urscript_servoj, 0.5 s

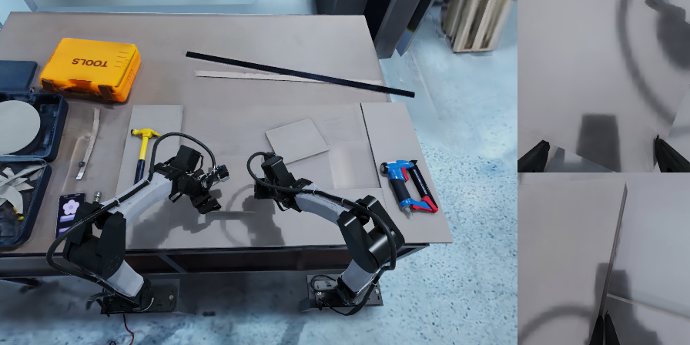R joints 36 99 55 -9 -5 33, 337 -48 68, 44 43 -79, 18 -90 -39, 0. L joints -24 98 62 -37 22 37, 306 107 77, 12 -45 -88, -91 -41 9, 92. Camera -88 -24 985, 46 -3 -89, -3 -100 1
servoj([0.6254, 1.7343, 0.9576, -0.1486, -0.0862, 0.5774]) # right
rq_move(255) # right
servoj([-0.4201, 1.7072, 1.0908, -0.6436, 0.3827, 0.6452]) # left
rq_move(0) # left

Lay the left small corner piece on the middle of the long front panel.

servoj([0.5795, 1.5303, 0.7625, -0.1105, -0.3268, 0.4407]) # right
servoj([-0.6888, 1.6076, 0.9915, -0.4970, 0.4387, 0.3611]) # left
rq_move(1) # left
